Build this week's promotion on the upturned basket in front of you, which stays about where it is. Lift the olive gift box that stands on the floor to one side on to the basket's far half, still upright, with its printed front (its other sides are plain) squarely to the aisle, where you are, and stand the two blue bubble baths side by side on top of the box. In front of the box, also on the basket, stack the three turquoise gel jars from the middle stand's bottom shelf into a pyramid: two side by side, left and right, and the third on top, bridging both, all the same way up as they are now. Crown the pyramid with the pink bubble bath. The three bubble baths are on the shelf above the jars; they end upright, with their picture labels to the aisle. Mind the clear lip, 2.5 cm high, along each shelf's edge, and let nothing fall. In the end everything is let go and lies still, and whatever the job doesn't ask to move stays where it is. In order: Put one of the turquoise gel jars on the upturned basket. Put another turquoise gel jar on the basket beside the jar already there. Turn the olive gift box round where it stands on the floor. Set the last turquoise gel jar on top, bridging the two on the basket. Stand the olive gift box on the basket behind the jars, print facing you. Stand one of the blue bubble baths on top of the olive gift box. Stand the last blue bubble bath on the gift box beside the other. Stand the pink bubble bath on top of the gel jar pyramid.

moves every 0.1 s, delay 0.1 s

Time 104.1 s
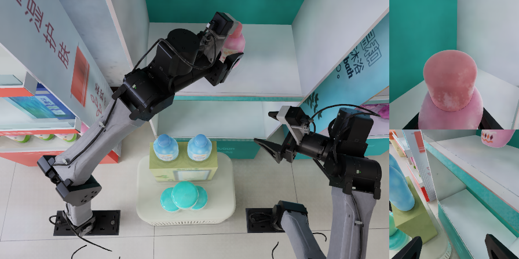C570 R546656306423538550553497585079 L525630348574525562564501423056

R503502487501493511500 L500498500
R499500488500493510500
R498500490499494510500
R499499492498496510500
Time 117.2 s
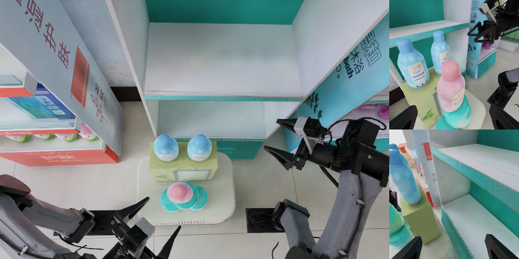C570 R551658303417527548550500587079 L485656257564523573575502434091

done
